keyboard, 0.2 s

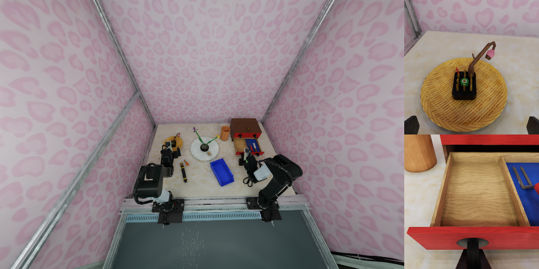R 330 847 481, 1 42 91, 100 0 -1, 10. L -243 777 508, -9 33 94, 99 -4 11, 94. Camera 887, 0 77 64, 100 1 0

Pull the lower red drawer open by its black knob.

R> s2 x10
